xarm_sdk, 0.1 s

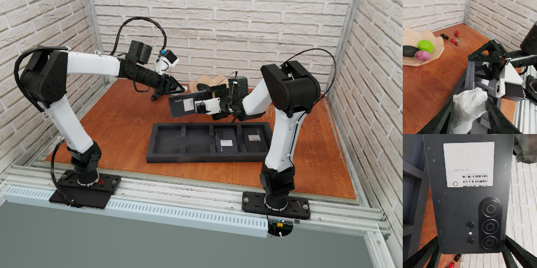R 360 -49 155, 68 67 -29, 27 15 95, 79. L 314 59 218, 39 -79 -48, -80 -55 26, 49. Camera -601 -174 701, 80 13 -59, 16 -99 0
right.set_servo_cartesian([360.3, -49.4, 155.3, 107.2, -4.7, 133.2])
right.set_gripper_position(728)
left.set_servo_cartesian([314.2, 58.8, 218.0, 152.1, -56.9, -31.5])
left.set_gripper_position(456)

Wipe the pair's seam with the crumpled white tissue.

right.set_servo_cartesian([361.4, -48.7, 158.4, 106.3, -4.8, 133.4])
right.set_gripper_position(345)
left.set_servo_cartesian([333.7, 21.8, 215.3, 151.7, -55.7, -35.6])
left.set_gripper_position(62)
